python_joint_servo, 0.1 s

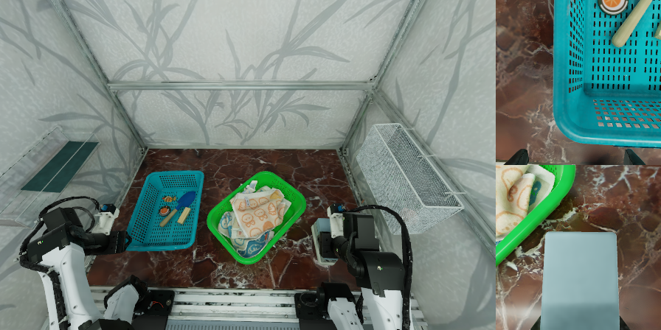R joints -2 36 49 -71 -4 1, 160 -298 186, 53 6 -85, 0 -100 -7, 42. L joints 43 48 50 -72 15 36, 152 384 160, 39 2 -92, 8 -100 1, 65. Camera -68 -66 820, 64 3 -77, 2 -100 -2
right.servo_j([-0.031, 0.622, 0.851, -1.239, -0.072, 0.014])
right.gripper.move(0.042)
left.servo_j([0.744, 0.846, 0.880, -1.258, 0.257, 0.622])
left.gripper.move(0.065)

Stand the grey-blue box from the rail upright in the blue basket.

right.servo_j([0.242, 0.710, 0.945, -1.197, 0.028, 0.199])
right.gripper.move(0.031)
left.gripper.move(0.066)
